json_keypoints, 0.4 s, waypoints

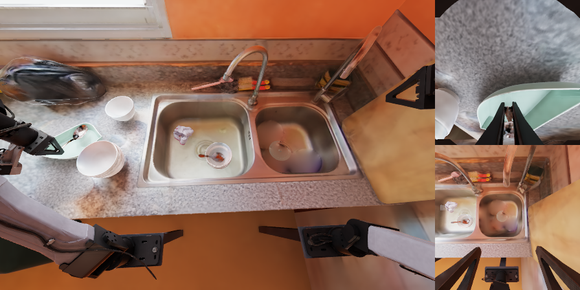R 273 -353 515, 50 0 -87, 0 -100 0, 92. L 303 585 238, -3 -10 -99, 47 88 -10, 14. Camera 62 56 748, 44 -4 -90, -4 -100 2
{"right": {"points": [212.7, -353.6, 618.9, 272.9, -297.5, 515.2, 272.4, -409.5, 514.7]}, "left": {"points": [306.8, 596.5, 357.3, 310.6, 599.4, 236.2, 294.8, 569.7, 239.7]}}

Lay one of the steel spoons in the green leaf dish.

{"right": {"points": [212.6, -353.5, 619.1, 272.9, -297.4, 515.4, 272.4, -409.4, 514.9]}, "left": {"points": [310.3, 599.2, 340.2, 316.7, 608.1, 218.6, 294.3, 568.5, 223.1]}}
